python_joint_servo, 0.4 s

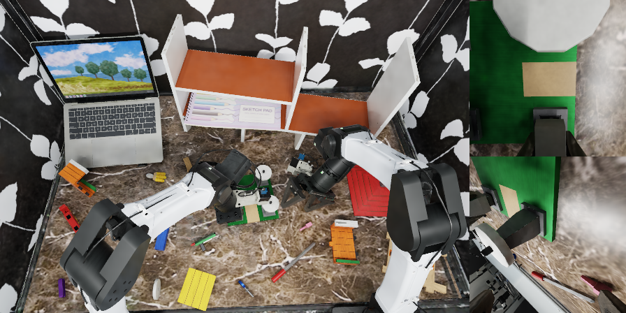R joints 11 118 82 -75 -38 -9, 281 -143 71, -38 55 -74, 8 -78 -62, 96. L joints -41 111 75 -42 10 42, 281 25 44, 3 -27 -96, -99 -12 0, 25. Camera 22 40 818, 49 -2 -87, -3 -100 1
right.servo_j([0.193, 2.054, 1.435, -1.300, -0.670, -0.155])
right.gripper.move(0.096)
left.servo_j([-0.714, 1.942, 1.303, -0.737, 0.174, 0.732])
left.gripper.move(0.025)

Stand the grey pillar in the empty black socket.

left.servo_j([-0.715, 1.943, 1.295, -0.730, 0.172, 0.735])
left.gripper.move(0.011)
